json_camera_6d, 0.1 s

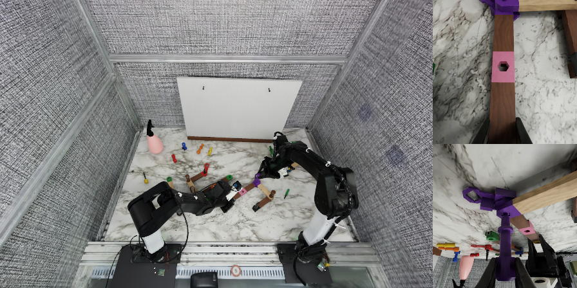R 218 155 892, -52 56 65, 5 78 -63, 19. L 77 274 897, 57 18 80, 55 65 -53, 26. Camera 886, 0 -64 -77
{"right": {"position": [0.218, 0.155, 0.892], "rotation": [0.853, 0.295, 0.430, 0.049, 0.776, -0.629], "gripper": 0.019}, "left": {"position": [0.077, 0.274, 0.897], "rotation": [0.616, -0.740, -0.270, 0.547, 0.649, -0.529], "gripper": 0.026}}

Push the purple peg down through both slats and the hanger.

{"right": {"position": [0.222, 0.153, 0.896], "rotation": [0.854, 0.292, 0.431, 0.052, 0.776, -0.629], "gripper": 0.006}, "left": {"position": [0.075, 0.273, 0.903], "rotation": [0.621, -0.742, -0.253, 0.560, 0.645, -0.519], "gripper": 0.000}}
